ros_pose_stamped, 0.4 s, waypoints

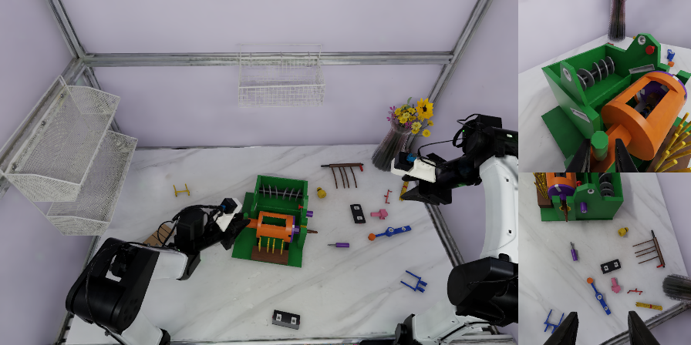R 314 -315 295, 34 41 -85, 93 -28 23, 43. L 342 91 114, 57 -77 -28, -81 -59 -1, 23. Camera -116 60 878, 64 -2 -77, -2 -100 0
right_pose: {position: {x: 0.3135, y: -0.3146, z: 0.2946}, orientation: {x: -0.754, y: -0.595, z: -0.271, w: 0.060}}
right_gripper: {position: 0.0430}
left_pose: {position: {x: 0.3415, y: 0.0912, z: 0.1139}, orientation: {x: 0.711, y: -0.366, z: 0.538, w: 0.268}}
left_gripper: {position: 0.0232}

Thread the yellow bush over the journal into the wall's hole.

right_pose: {position: {x: 0.3135, y: -0.3145, z: 0.2946}, orientation: {x: -0.754, y: -0.595, z: -0.271, w: 0.060}}
right_gripper: {position: 0.0443}
left_pose: {position: {x: 0.3222, y: 0.1177, z: 0.1495}, orientation: {x: 0.705, y: -0.366, z: 0.546, w: 0.266}}
left_gripper: {position: 0.0237}
